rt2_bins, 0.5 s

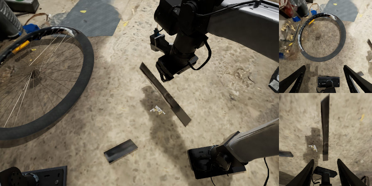R 274 -169 137, -1 0 -100, 45 -89 0, 59. L 270 354 311, 47 -1 -88, 1 -100 2, 95. Camera 45 -5 546, 39 -11 -91, -14 -99 6

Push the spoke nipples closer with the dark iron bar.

1 128 128 128 128 128 128 96 128 128 128 128 128 128 0
